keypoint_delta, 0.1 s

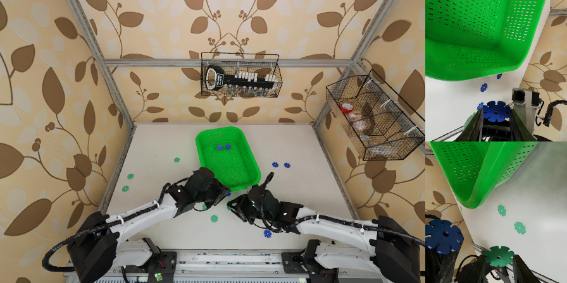R 75 768 292, -68 64 35, 53 76 -37, 31. L 52 733 339, 70 63 34, 53 -78 34, 31. Camera 882, 0 77 64, 100 0 0

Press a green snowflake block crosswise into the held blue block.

R498490501501499498487484508 L499500499495507497507490505
